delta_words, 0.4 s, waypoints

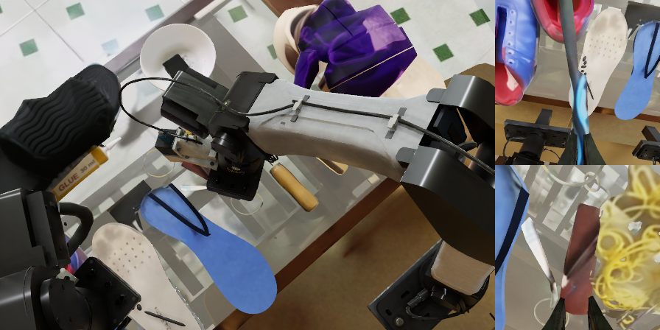R -19 732 182, -9 99 -6, 24 8 97, 23. L -158 578 -15, 0 100 -1, 63 1 78, 7. Camera 746, 0 96 27, 100 0 0

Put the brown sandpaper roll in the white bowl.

R right 22 up 49 near 5 ccw 7 close 3 L right 0 close 7
